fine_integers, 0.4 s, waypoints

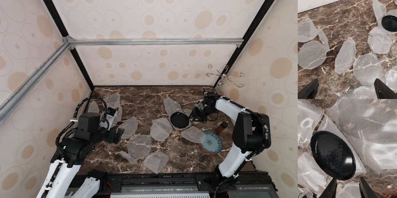R 364 -246 65, 10 45 -89, -28 -84 -45, 32. L 220 227 234, 64 -30 -71, -43 -90 0, 93. Camera -58 62 795, 64 -1 -77, -1 -100 1
36424,-24591,6452,-26356,4142,-419,3249,21966,22723,23389,26898,-6012,11170,9264

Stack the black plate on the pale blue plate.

35735,-25645,7719,-27027,3856,-498,3291,22065,22699,23196,27046,-6015,11036,9144
